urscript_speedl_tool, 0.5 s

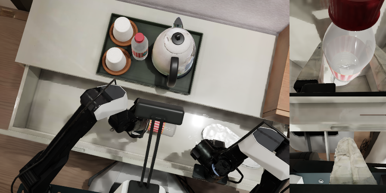R 216 1284 -85, -6 97 -23, 97 1 -23, 0. L 12 1459 126, 37 92 10, 31 -23 92, 58. Camera 1596, 0 99 16, 100 0 0

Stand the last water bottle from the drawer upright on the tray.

speedl(in_tool([0.000, 0.000, 0.000, 0.00, 0.00, 0.00]), a=5) # right
rq_move(255) # right
speedl(in_tool([-0.019, 0.016, -0.136, -0.20, 0.30, 0.62]), a=5) # left
rq_move(212) # left
